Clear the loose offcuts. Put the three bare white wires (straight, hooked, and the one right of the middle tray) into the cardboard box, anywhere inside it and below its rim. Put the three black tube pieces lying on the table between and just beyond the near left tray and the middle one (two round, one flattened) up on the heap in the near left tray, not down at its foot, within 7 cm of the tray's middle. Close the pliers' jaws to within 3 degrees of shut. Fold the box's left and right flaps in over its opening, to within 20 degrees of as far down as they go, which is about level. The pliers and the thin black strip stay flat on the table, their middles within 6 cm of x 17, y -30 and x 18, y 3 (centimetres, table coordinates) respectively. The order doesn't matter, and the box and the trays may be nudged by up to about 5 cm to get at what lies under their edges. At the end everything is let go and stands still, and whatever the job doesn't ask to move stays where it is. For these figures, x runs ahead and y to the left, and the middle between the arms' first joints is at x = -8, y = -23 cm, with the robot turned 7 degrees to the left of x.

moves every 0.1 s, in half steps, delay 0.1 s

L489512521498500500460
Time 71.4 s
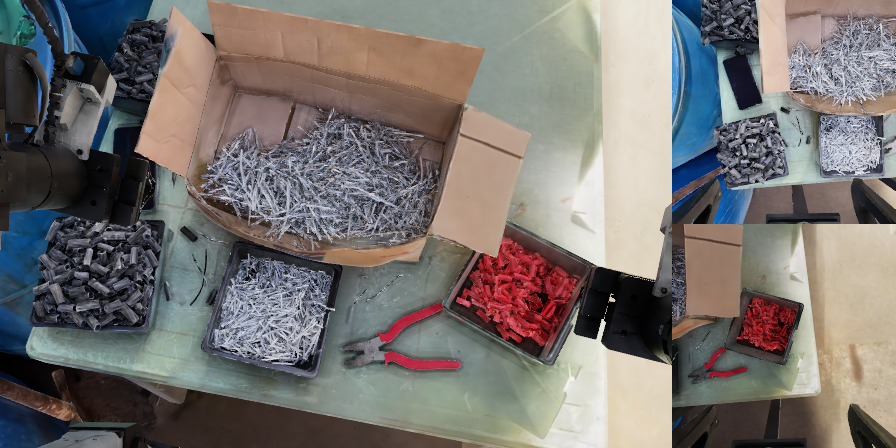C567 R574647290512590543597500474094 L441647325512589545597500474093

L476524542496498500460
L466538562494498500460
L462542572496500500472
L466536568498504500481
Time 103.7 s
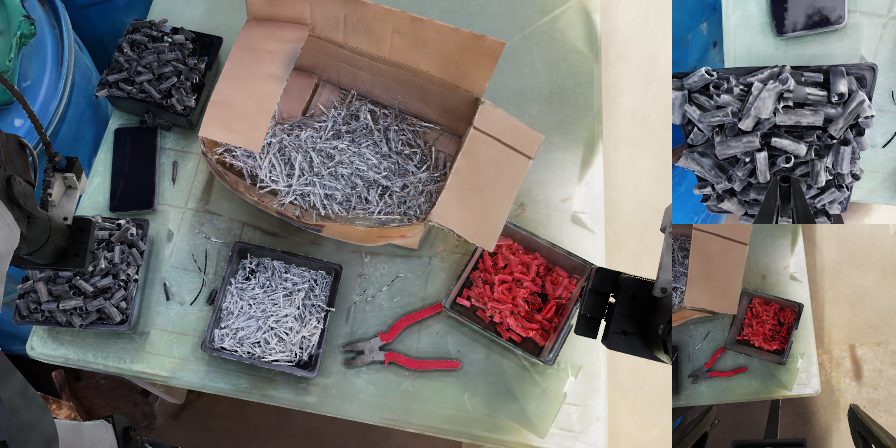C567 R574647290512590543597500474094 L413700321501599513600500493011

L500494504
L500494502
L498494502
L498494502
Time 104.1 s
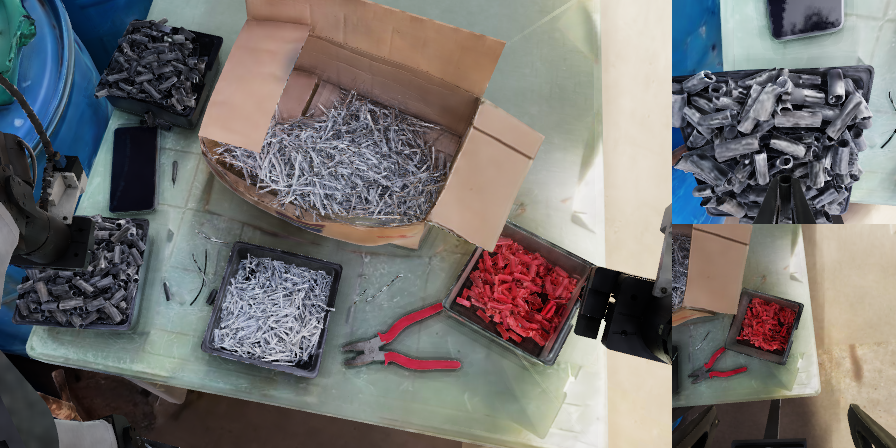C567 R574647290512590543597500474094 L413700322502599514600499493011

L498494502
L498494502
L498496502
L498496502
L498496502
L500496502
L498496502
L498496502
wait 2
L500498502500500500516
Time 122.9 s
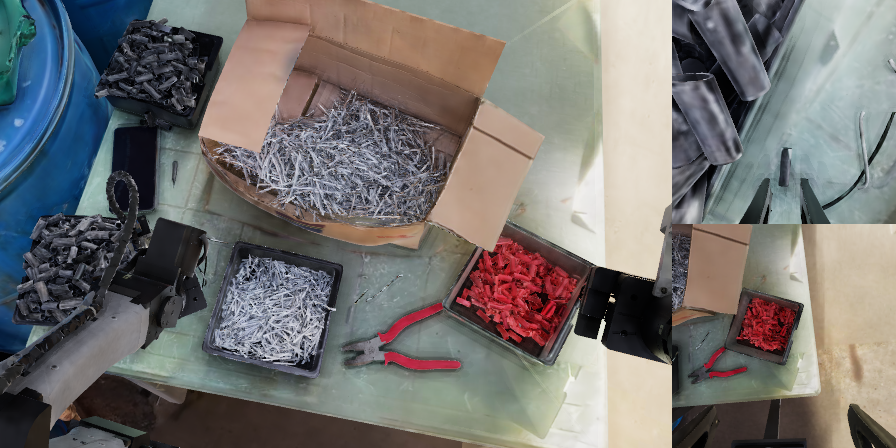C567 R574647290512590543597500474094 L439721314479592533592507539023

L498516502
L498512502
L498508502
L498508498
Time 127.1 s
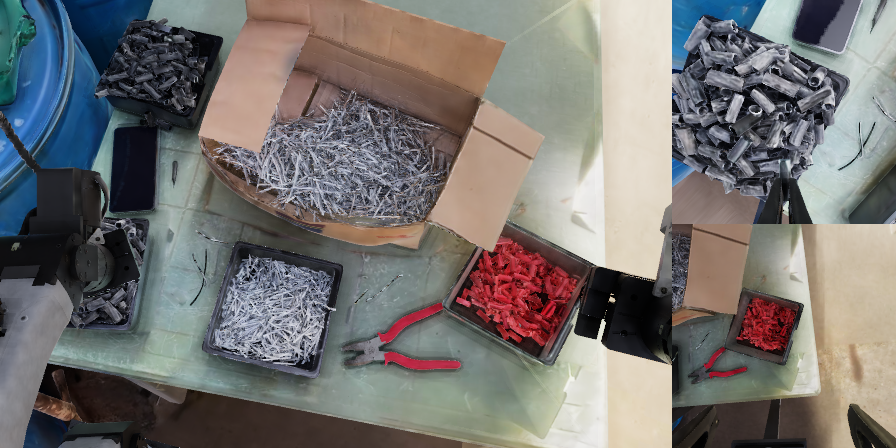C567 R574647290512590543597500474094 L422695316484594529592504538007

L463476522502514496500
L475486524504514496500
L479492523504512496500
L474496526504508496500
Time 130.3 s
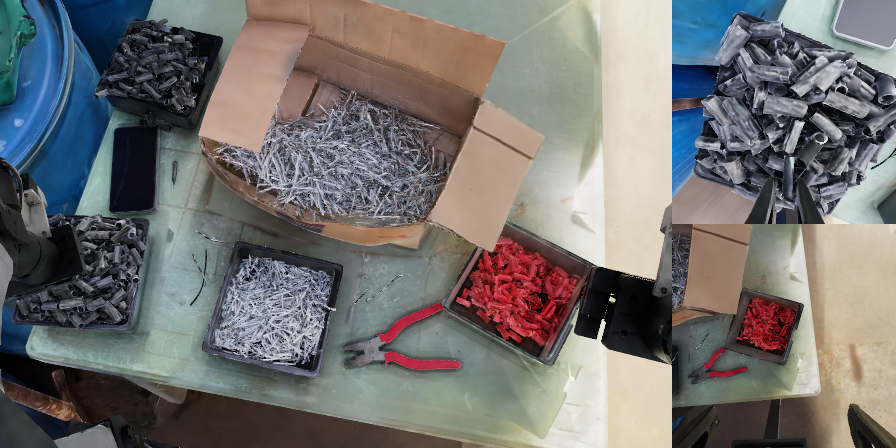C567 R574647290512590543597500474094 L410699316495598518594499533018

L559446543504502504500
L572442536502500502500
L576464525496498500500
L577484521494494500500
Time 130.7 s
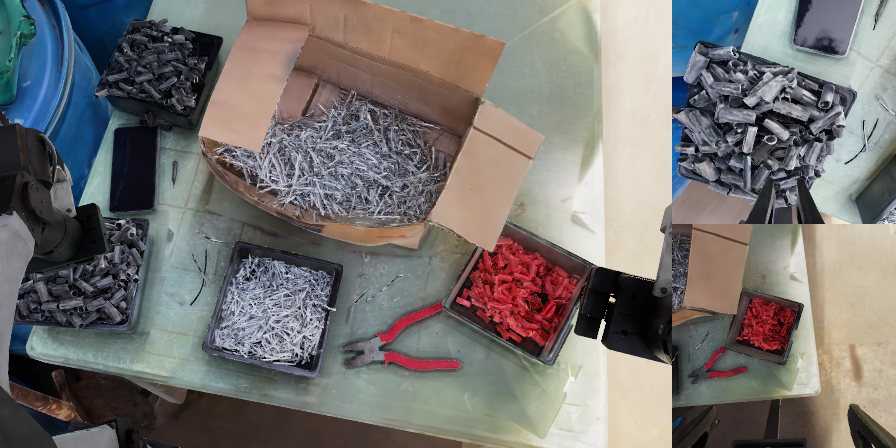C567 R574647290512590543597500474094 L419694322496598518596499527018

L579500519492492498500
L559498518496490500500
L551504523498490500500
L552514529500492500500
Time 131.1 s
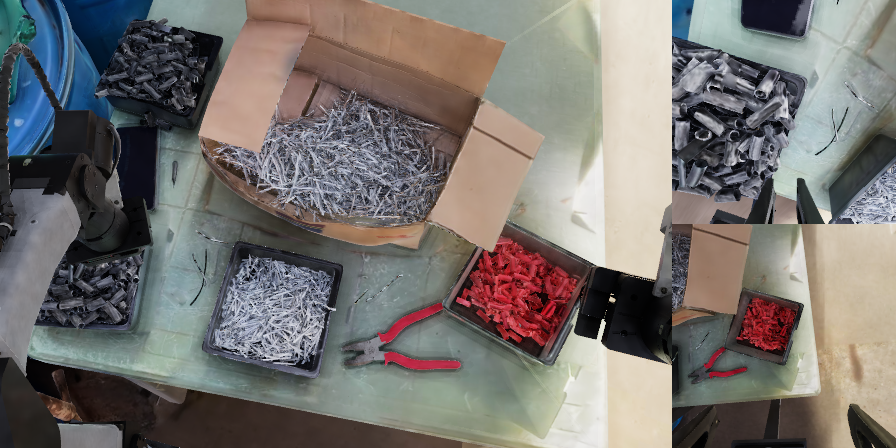C567 R574647290512590543597500474094 L432696323498600509597500526018

L562528532498494500500
L552520533
L540520536506494500500
L530518538510492497500
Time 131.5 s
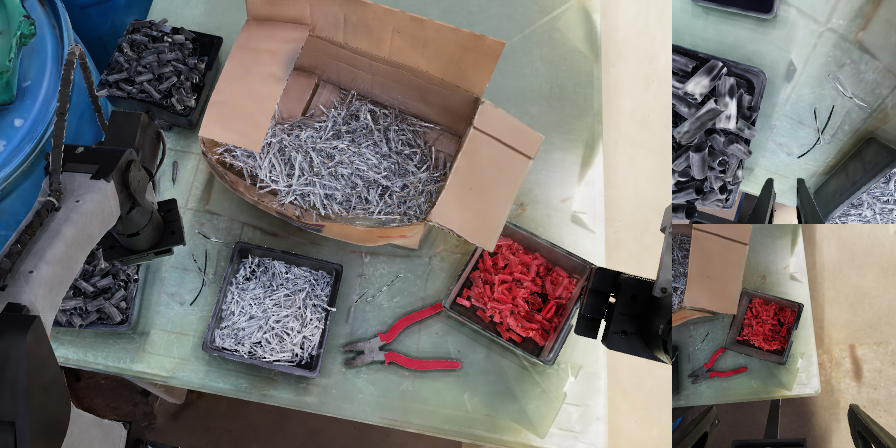C567 R574647290512590543597500474094 L440703324498600502597502526018

L528524536508494498500
L530524532506496498500
L528518526506498498500
L524514525508498498500
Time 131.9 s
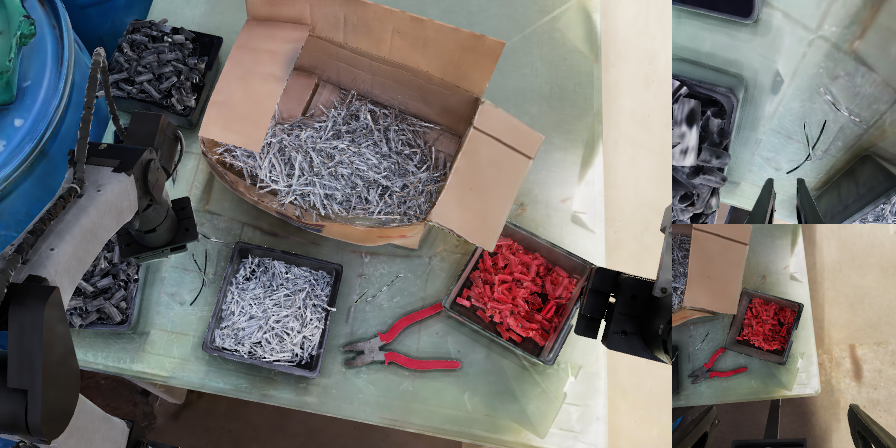C567 R574647290512590543597500474094 L443709326498600500596502528018

L521508523508498496500
L519508519508498496500
L519510515506498496500
L519512513
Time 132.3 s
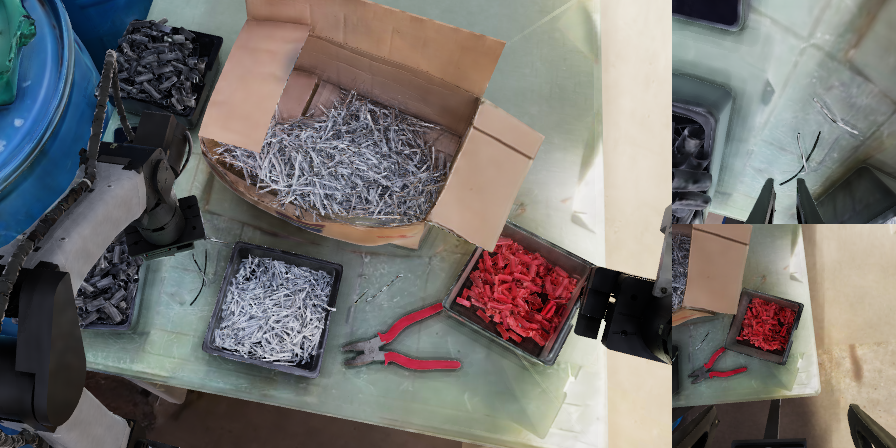C567 R574647290512590543597500474094 L444711328498600501596502528018

L519512513504500498500
L517508511
L515500511
L513496509
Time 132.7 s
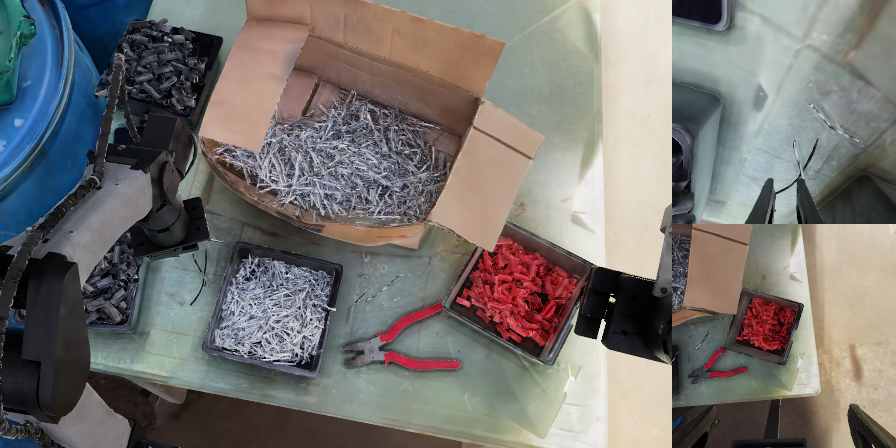C567 R574647290512590543597500474094 L445714329498600500596502528018

L513494509
L512494507
L512494507
L510494507
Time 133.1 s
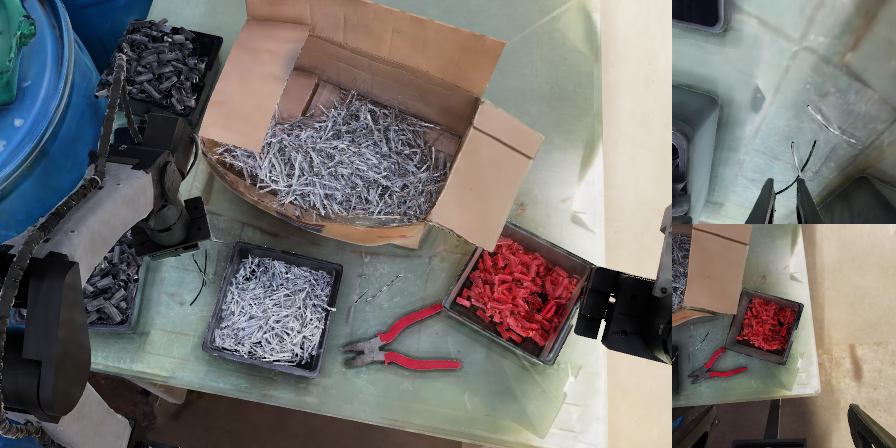C567 R574647290512590543597500474094 L445714329498600501596502528018

L506494506
L502494504
L500494504
L500494502
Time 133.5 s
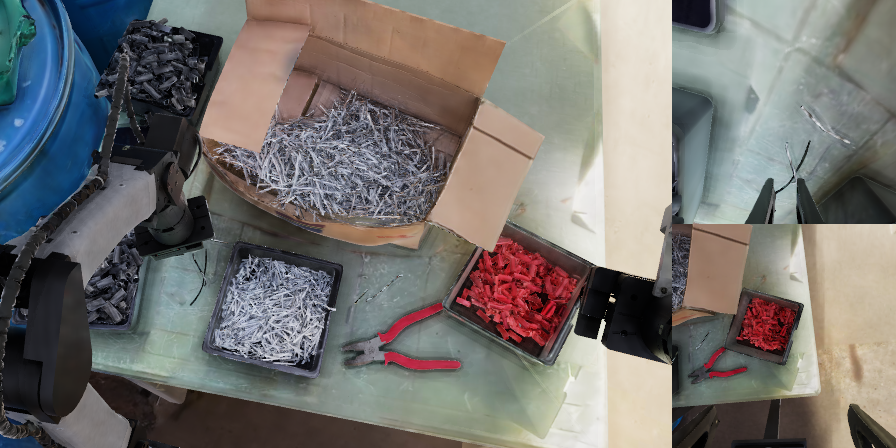C567 R574647290512590543597500474094 L446714329499600501596501528018

L500494502
L500494502
L500494502
L500496502
L500496502
L500496502
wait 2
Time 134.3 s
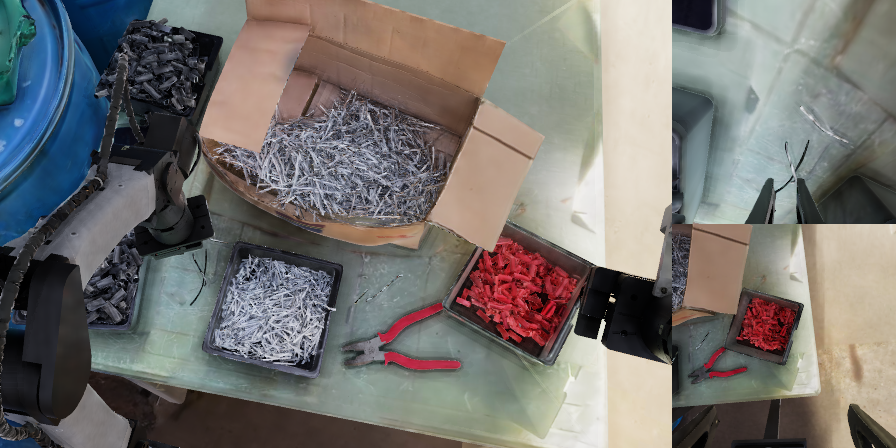C567 R574647290512590543597500474093 L446713330499600502596501528018

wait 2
L500510500
L500522498
L500532496
L500540492
L500542492
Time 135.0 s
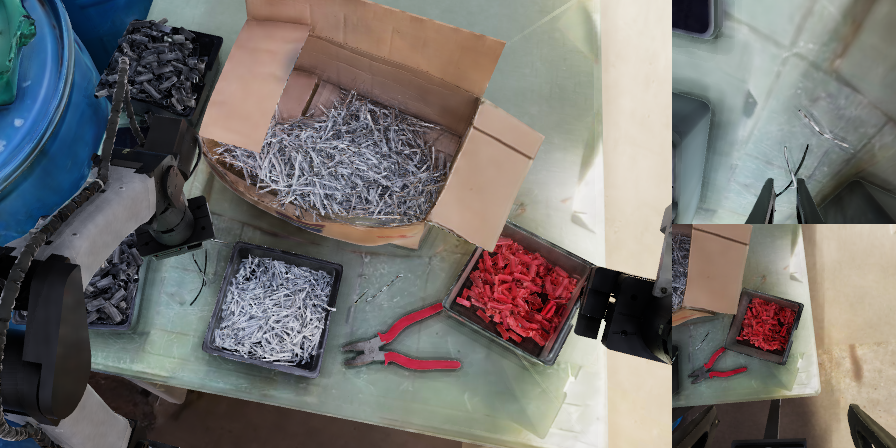C567 R574647290512590543597500474093 L446715330499600504596500528018

L502538494
L502538494
L500538492494500500500
L499538490492500500500
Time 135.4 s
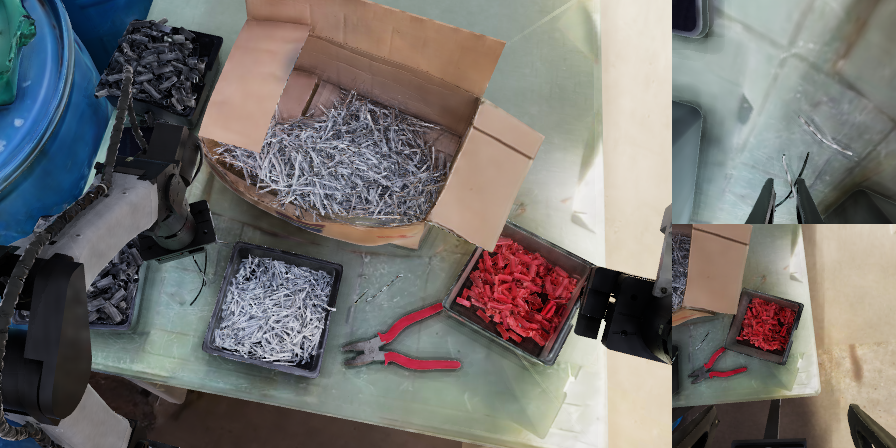C567 R574647290512590543597500474093 L447717330499600505596499528018

L497538490492500500500
L497536490492500502500
L497536488492500502500
L497532488492500502500
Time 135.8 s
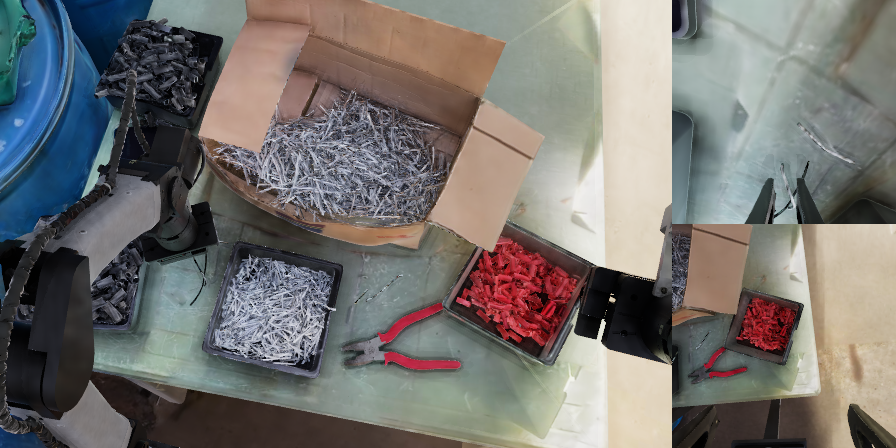C567 R574647290512590543597500474093 L447720330500600505596499528018

L497530486492500500500
L497526486492500500500
L497526486492500500500
L497524486492500502500
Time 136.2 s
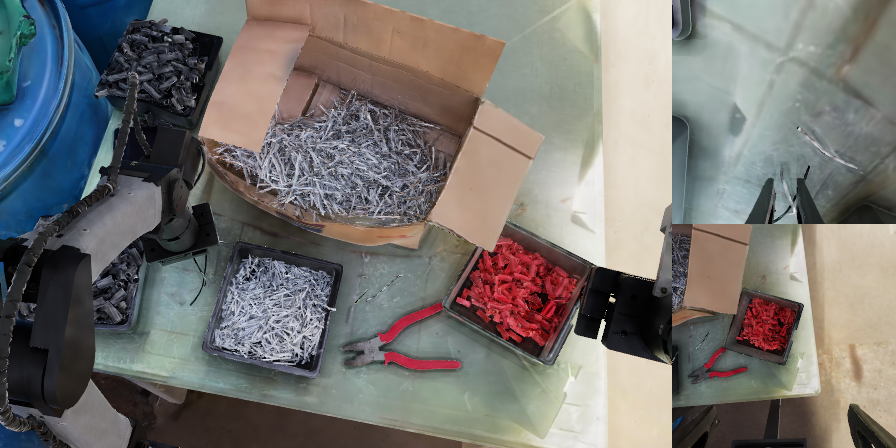C567 R574647290512590543597500474093 L447720331500600506596499528018

L497524486492498502500
L497520486492498502500
L498512492
L500504498
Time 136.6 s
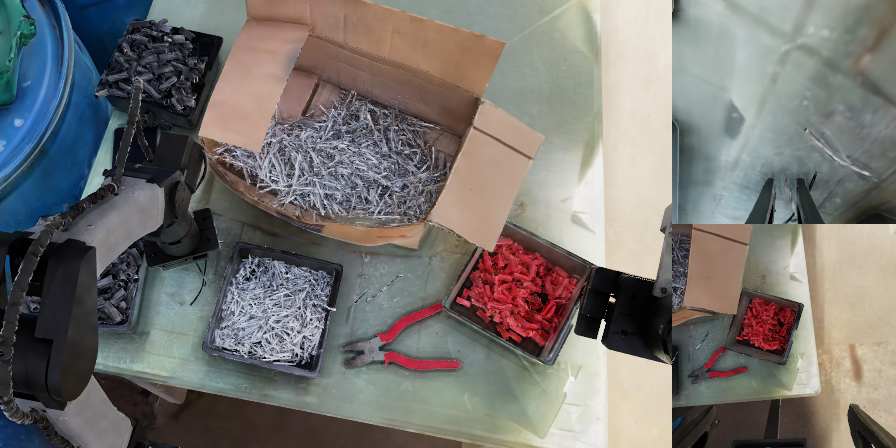C567 R574647290512590543597500474093 L447723329499600503596500528018

L500504498
L500502498498500500495
L500502498498500500495
L500502498498500500495
L500502498500500500495
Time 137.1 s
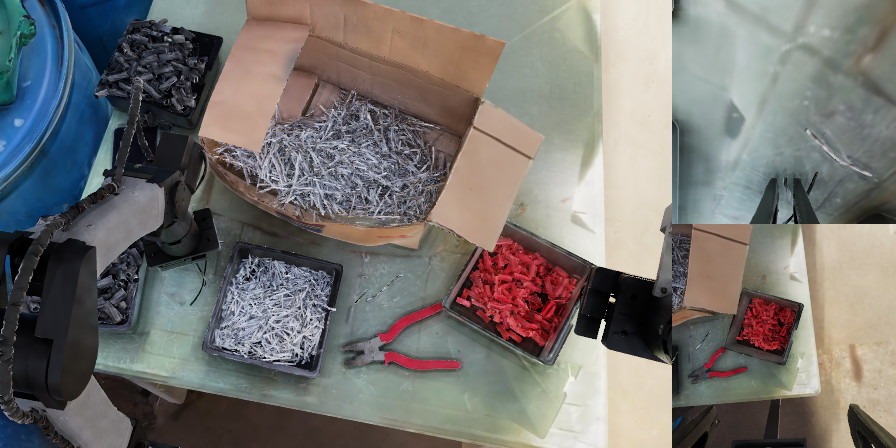C567 R574647290512590543597500474093 L447723329499600503596500528013

L500502498500500500495
L500502498500500500495
L500502498498500500495
hold
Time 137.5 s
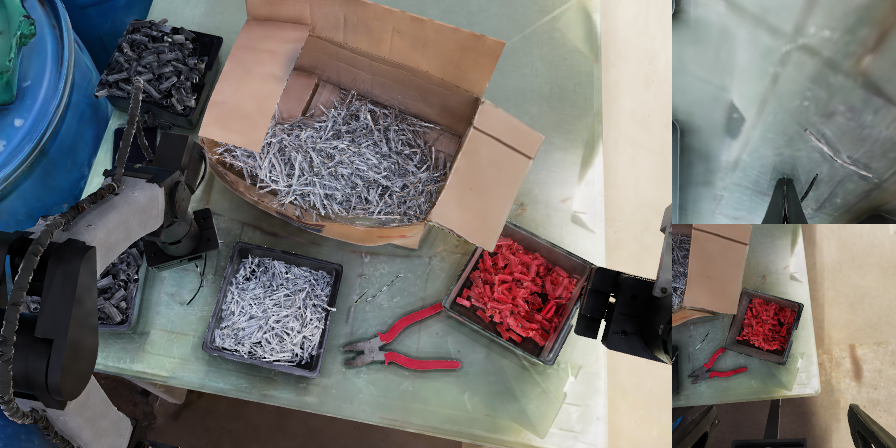C567 R574647290512590543597500474093 L447723329499600503596500528003

hold
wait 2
L508476506504500500509
L517450511508500502500
L534412524516502501500
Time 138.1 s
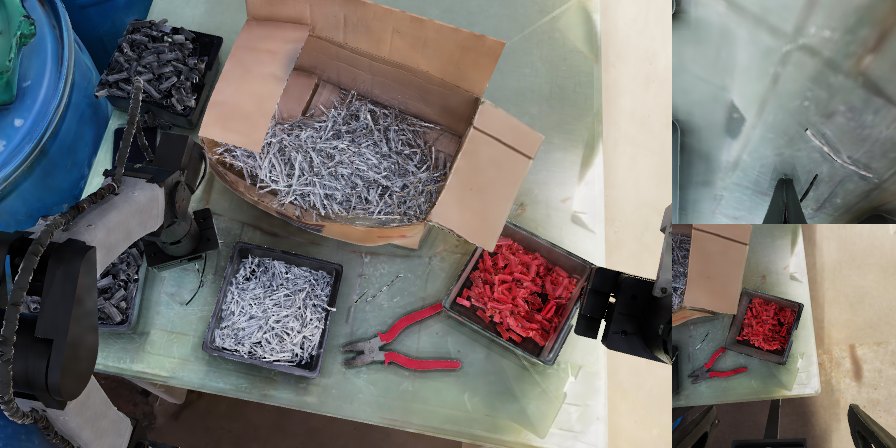C567 R574647290512590543597500474093 L447723329499600502596500528003

L546376539522504503500
L558352557528506502500
L558350559528508504500
L559366555524508507500
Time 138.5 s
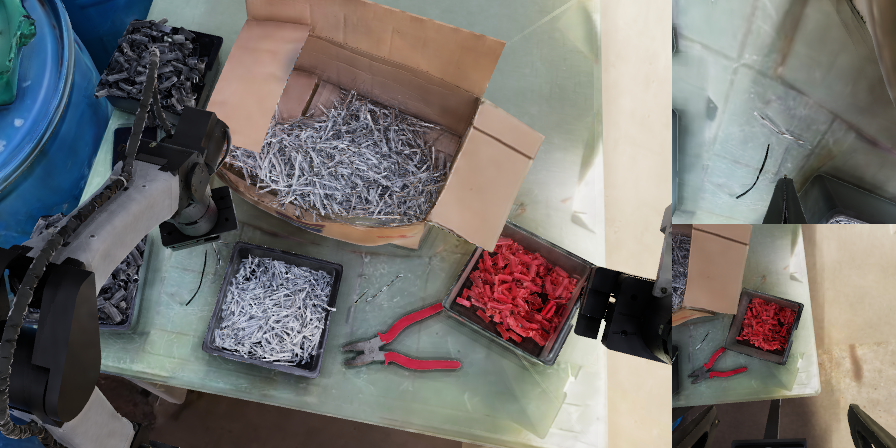C567 R574647290512590543597500474093 L456709335500599511597497523003

L559378549520510507500
L566394556518512507500
L572412562517514509500
L566436560515512509500
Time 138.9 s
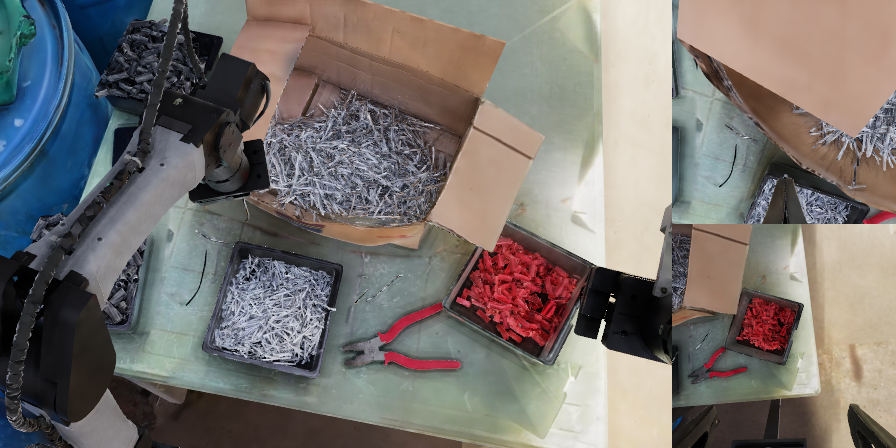C567 R574647290512590543597500474093 L470691345502597523599495515003

L557448555515512509500
L549454551516510507500
L550460557518510507500
L554464561520512505500
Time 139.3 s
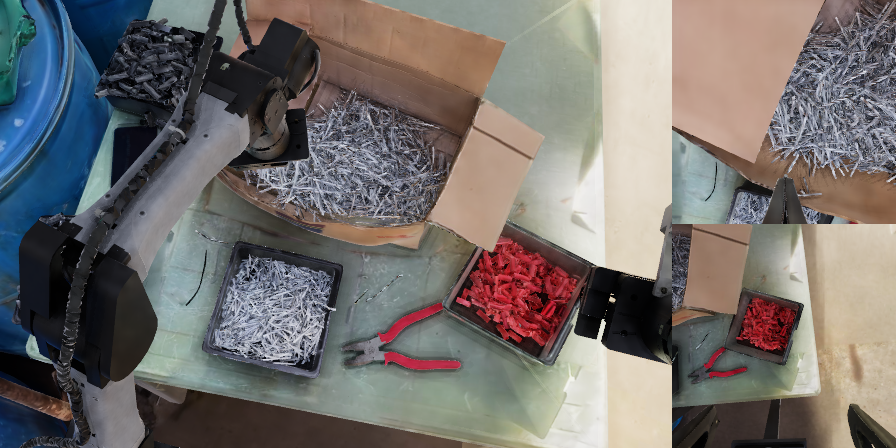C567 R574647290512590543597500474093 L482685354502596527600496507003

L558468565520514505500
L558484563520516505500
L558494563520516505500
L556502561522516505500
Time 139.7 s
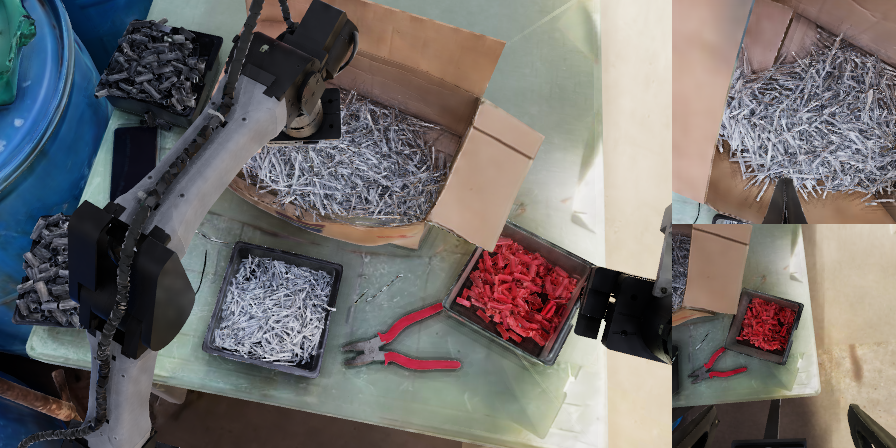C567 R574647290512590543597500474093 L492685363503594533600497500003

L554516559524518503500
L547520551524518501500
L539520546524516501500
L526522534520514501500
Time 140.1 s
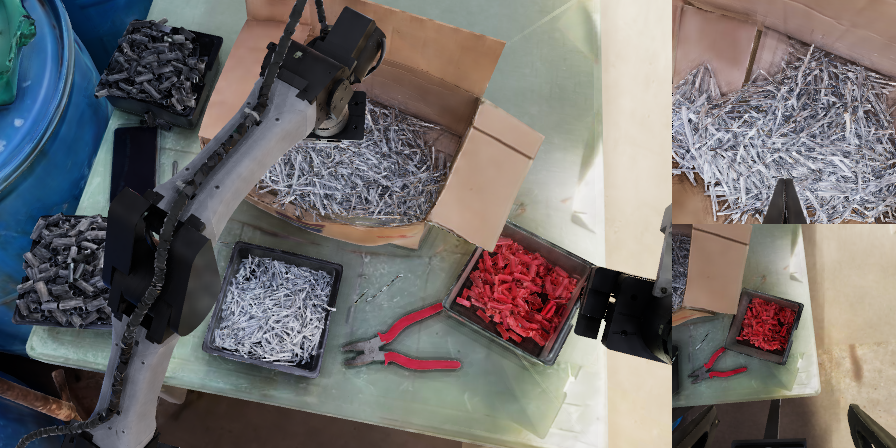C567 R574647290512590543597500474093 L500692368505593537600498492003

L518522527516512501500
L513518521514512501500
L509514515512510501500
L507502514512508501500
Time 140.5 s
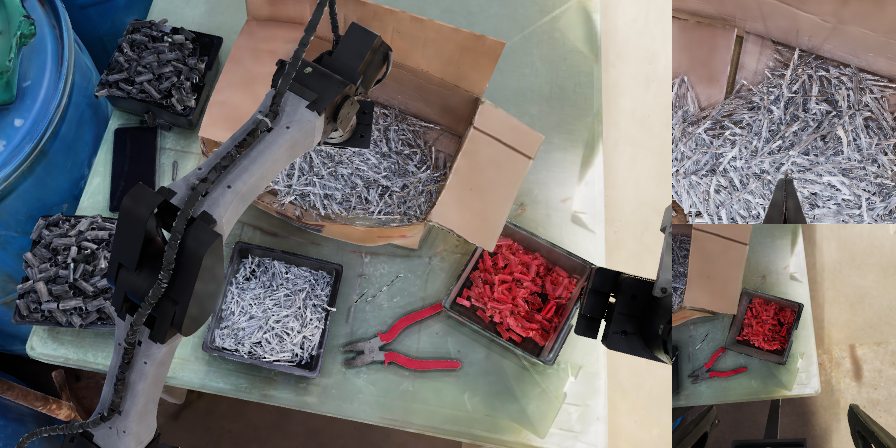C567 R574647290512590543597500474093 L503698370507591540599499486002

L503498512510506501500
L503492510510506501500
L502494508510506501500
L502496508510506499500
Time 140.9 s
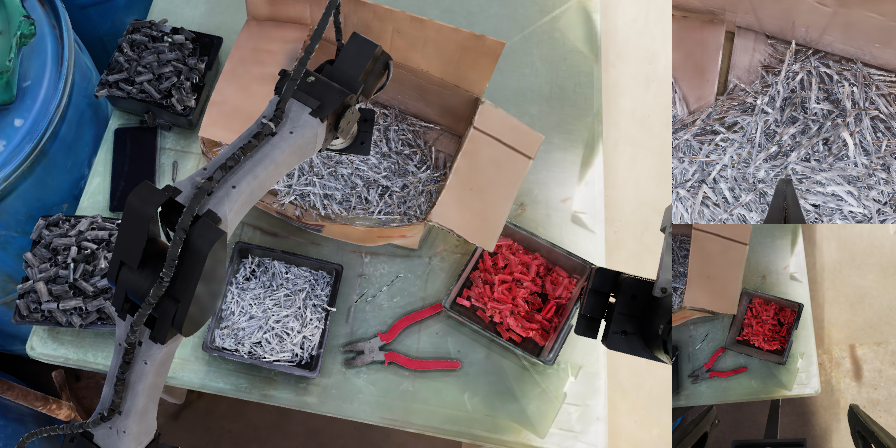C567 R574647290512590543597500474093 L503702369507591540599500484002

L502494506510506499500
L502486508510506499500
L504476508512504499500
L504472508510504499500
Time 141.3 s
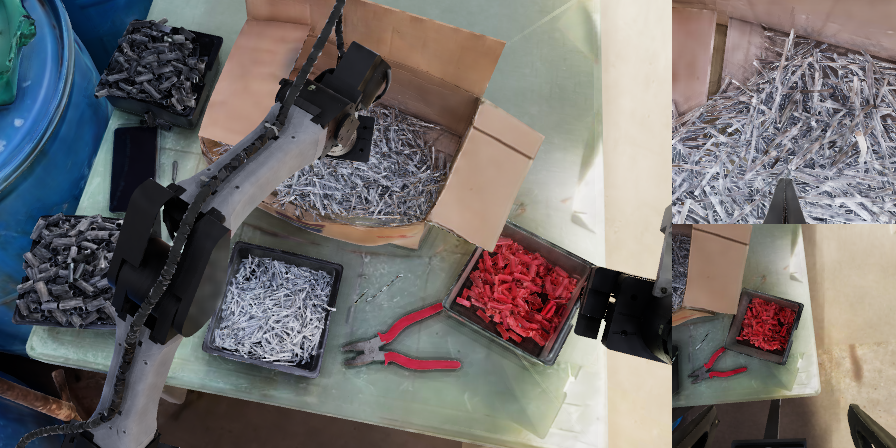C567 R574647290512590543597500474093 L503705369507591540598500482002

L502470506510502497500
L502470504508502500500
L502470504508502500500
L502468504508502500500
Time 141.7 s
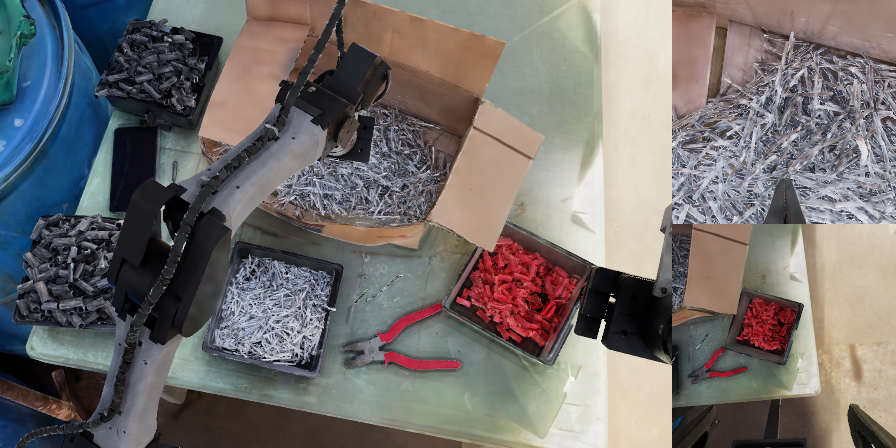C567 R574647290512590543597500474093 L503705370507591541598501482002

L502470504508502498500
L500472504506502498500
L498478506
L498488508
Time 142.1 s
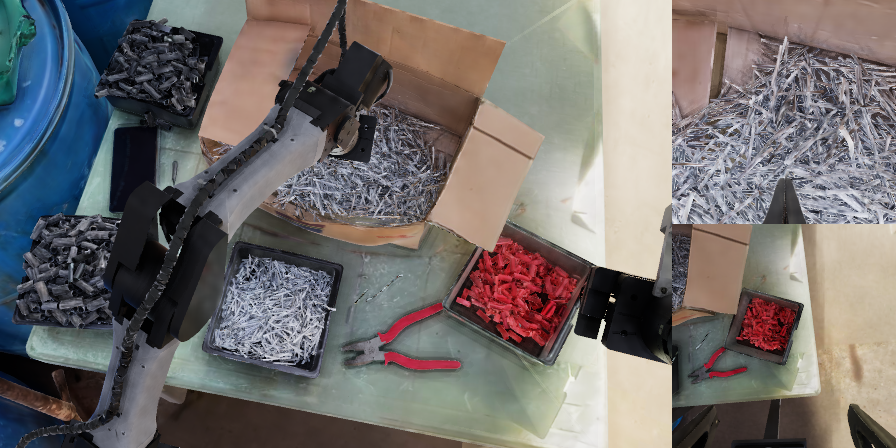C567 R574647290512590543597500474093 L504702369508590543598501480002

L498498506
L498498506
L498498506
L500498506
L502498504
L502498504
L502498504
L502498504
L502500504
hold
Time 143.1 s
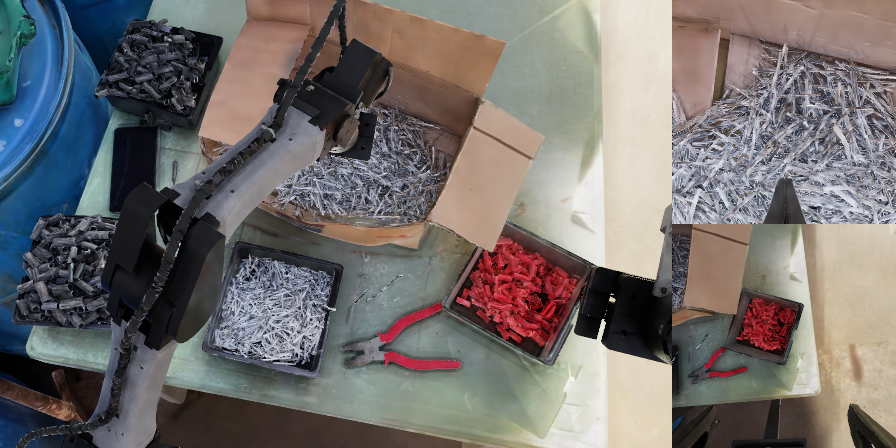C567 R574647290512590543597500474093 L504701370509590543598500480002

hold
hold
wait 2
L500504500500500500515
L500504500500500500516
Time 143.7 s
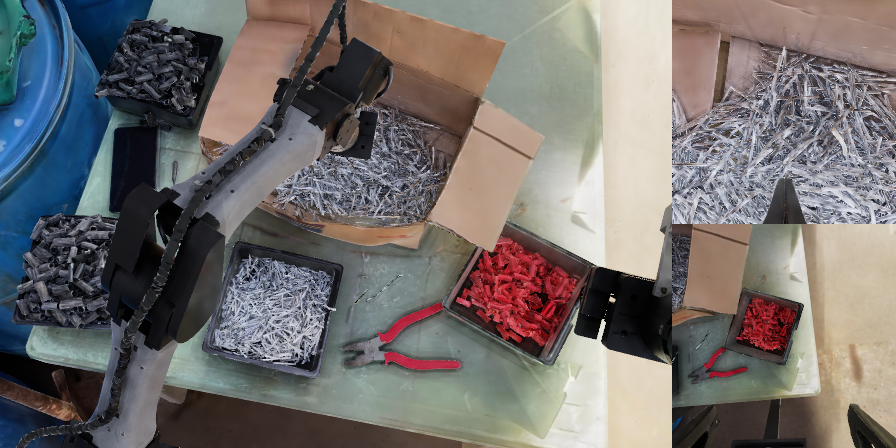C567 R574647290512590543597500474093 L504701370509589544598500480005

L500504500500500500509
L500504498
L498504498
L498506496
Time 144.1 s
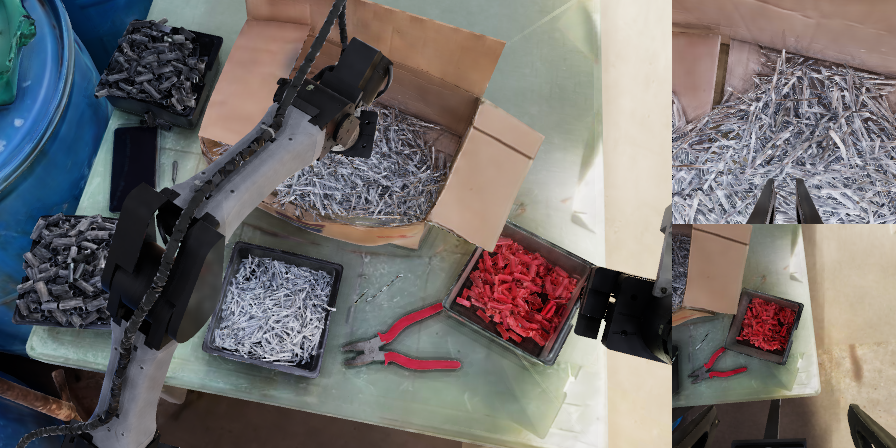C567 R574647290512590543597500474093 L505701370509589544598500480017

L498506496
L498506496
L483488485494490502500
L470472472490480503500
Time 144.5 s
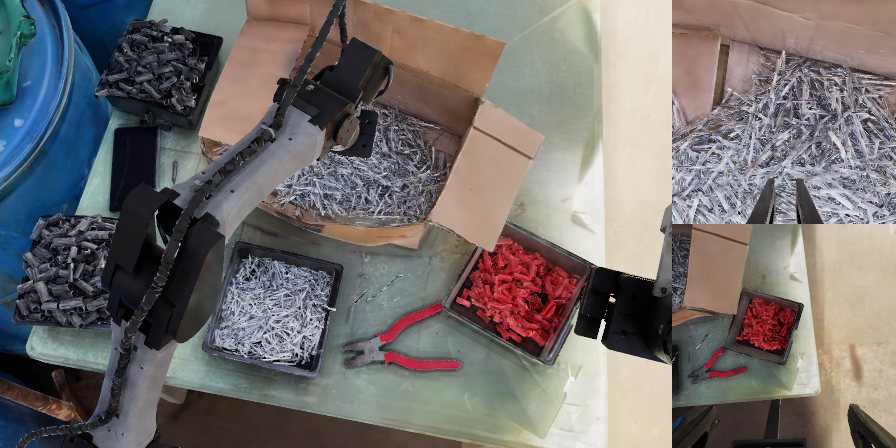C567 R574647290512590543597500474093 L505701370509589545598500480017

L449448453484468503500
L436422442482458501500
L428404438486452497500
L424404436488450495500
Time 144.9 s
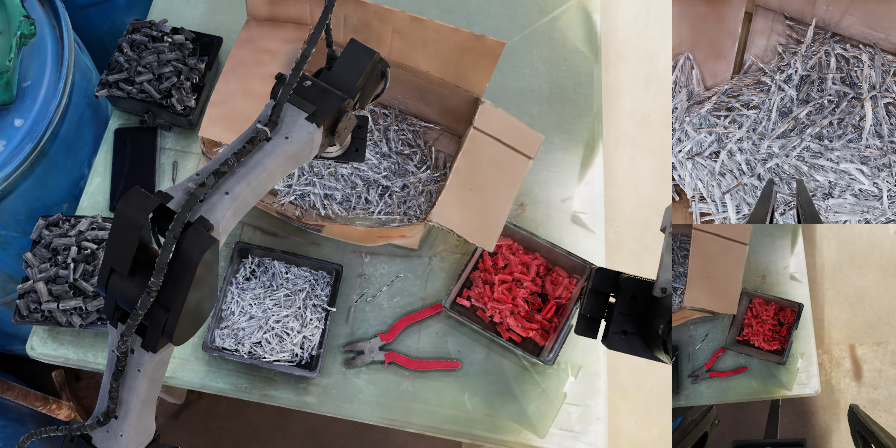C567 R574647290512590543597500474093 L499698364502593538600501492017

L431430446488458497500
L426456442484458497500
L422474435480456499500
L432482440482462499500
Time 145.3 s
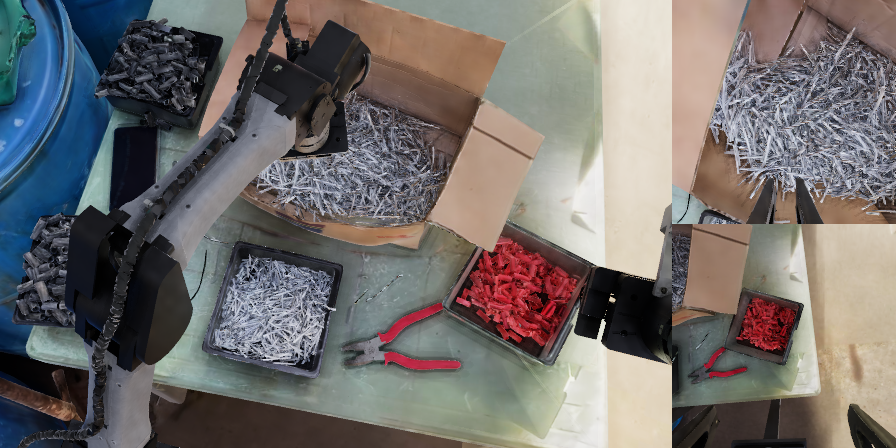C567 R574647290512590543597500474093 L490687358498594535599498512017

L430488436482460497500
L426496432482458493500
L436500442484464493500
L434510442483462491500
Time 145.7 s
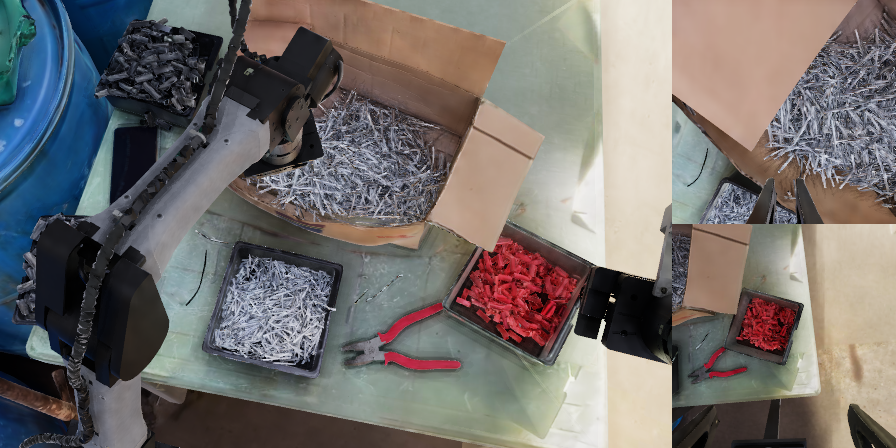C567 R574647290512590543597500474093 L480686351493596527595499530017

L439518446483460489500
L447522447483466489500
L447530455487464487500
L449538459489464485500
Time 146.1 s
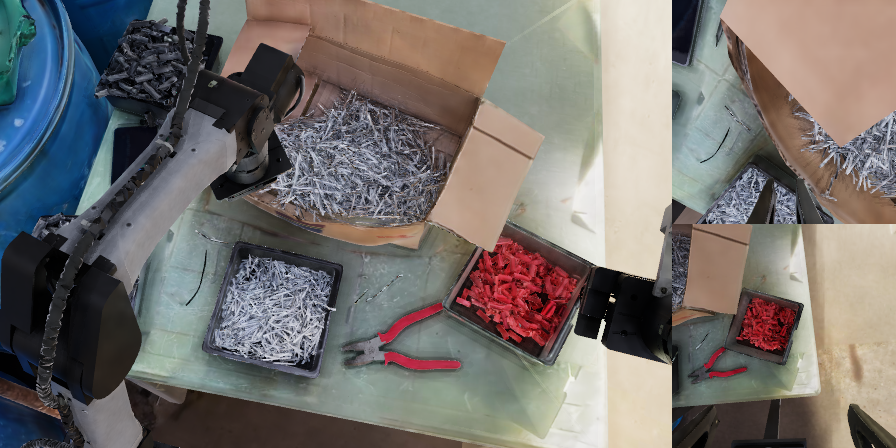C567 R574647290512590543597500474093 L470690344491598519589499546017

L456538463489466485500
L458544472491464485500
L463550480493464482500
L465552478493466484500
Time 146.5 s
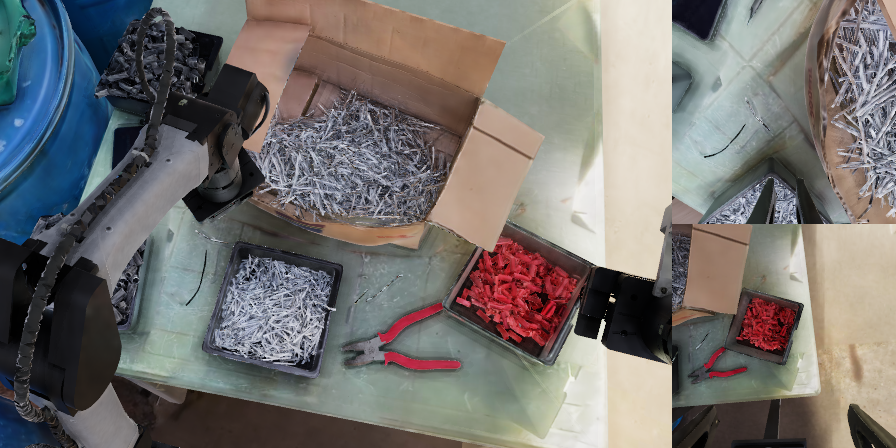C567 R574647290512590543597500474093 L461698340492599513580498560017

L469548484493468484500
L479538491495474486500
L486530495497478486500
L490528493495482488500
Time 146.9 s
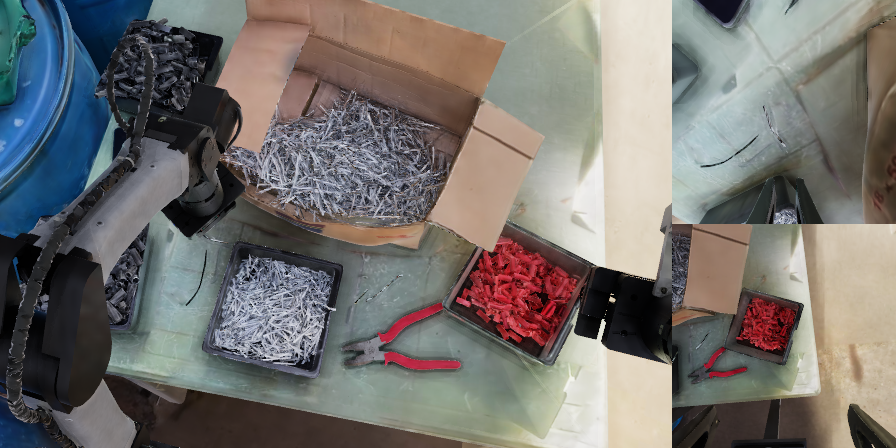C567 R574647290512590543597500474093 L455706338496599509570497571017

L491526489493484490500
L493524488493486490500
L493526486492488492500
L493528484492488492500
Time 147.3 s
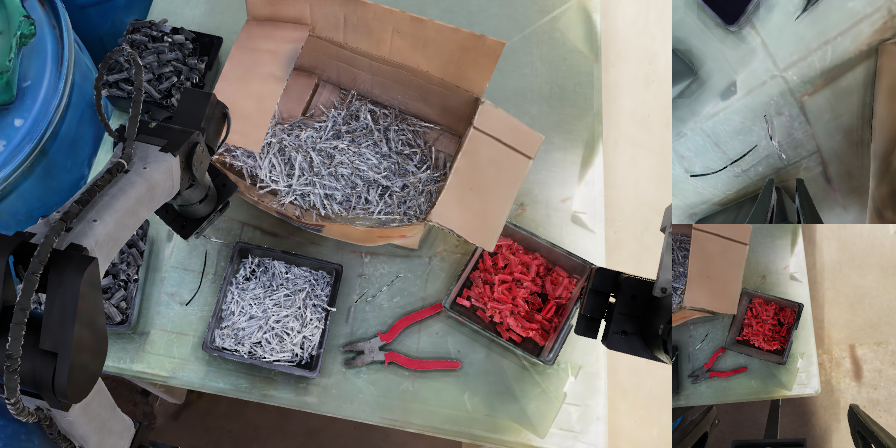C567 R574647290512590543597500474093 L454709339498599510566493575017

L493528484490488493500
L493530484490488495500
L495526484490490495500
L497522482488492497500
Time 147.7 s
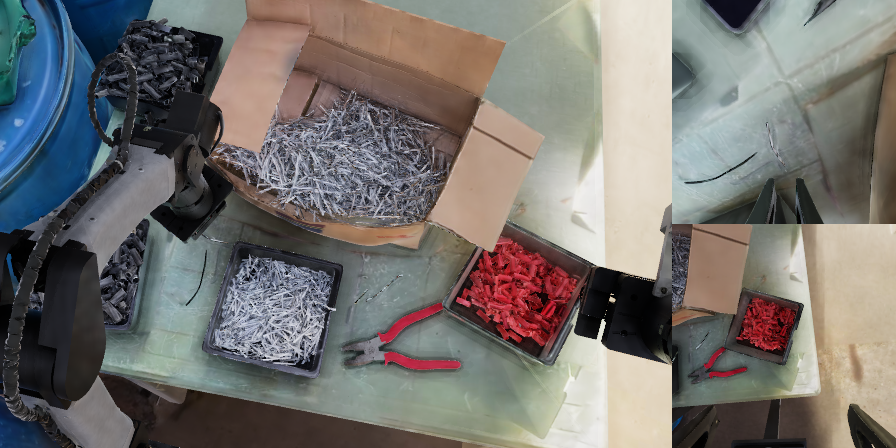C567 R574647290512590543597500474093 L452711339500599511563492578017

L499518480488494497500
L499516480488496497500
L501514482490496497500
L499514482490496497500
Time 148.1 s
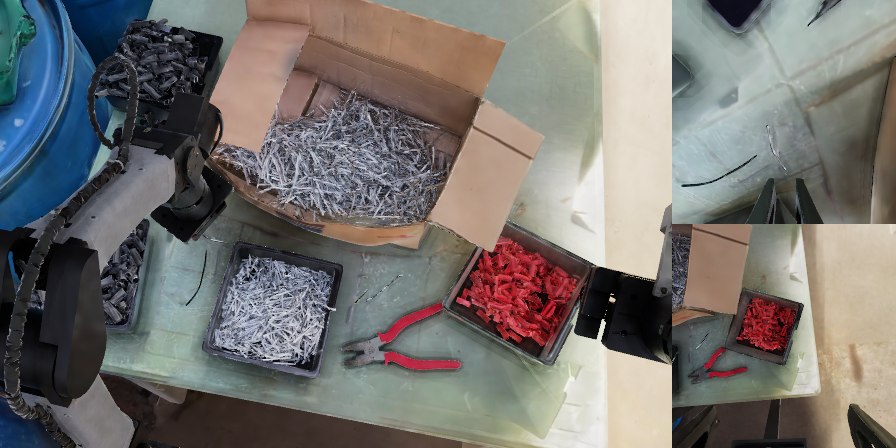C567 R574647290512590543597500474093 L452712339500599510562492578017

L499514482490496497500
L499510482492498498500
L499506486494498500500
L499502490
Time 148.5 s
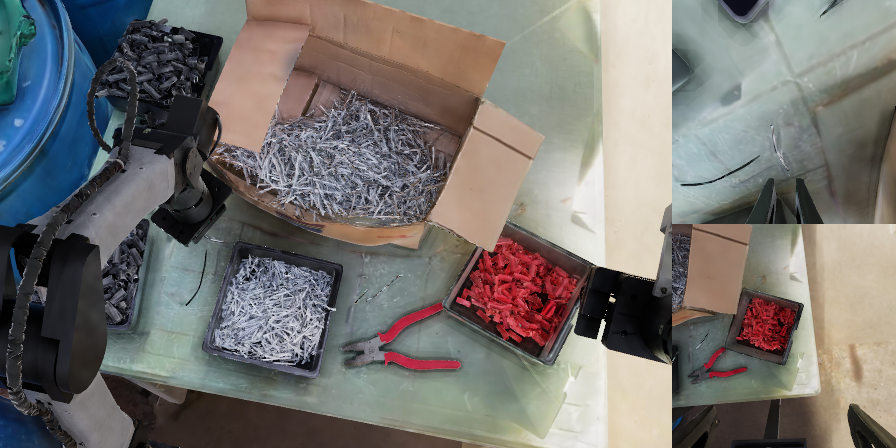C567 R574647290512590543597500474093 L452714338502600507560493580017

L500500496
hold
hold
hold
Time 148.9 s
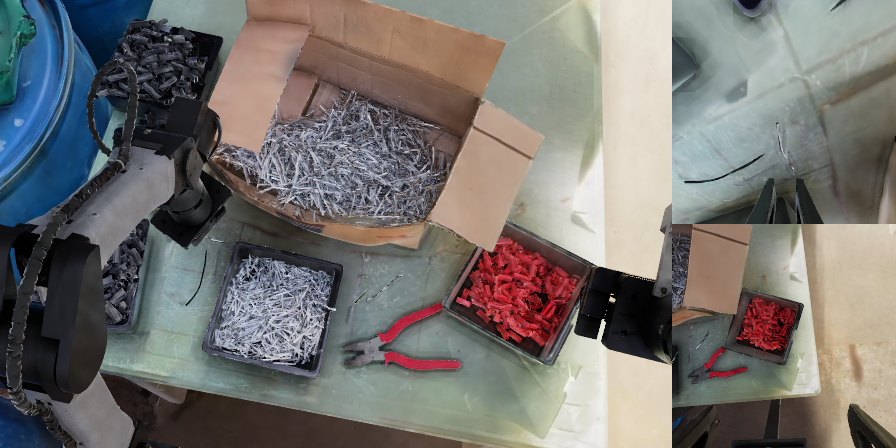C567 R574647290512590543597500474093 L452714337501600506560494580017

hold
L500510500
L498522500
L498532500
L498534506
L501528512
L501520516506502498500
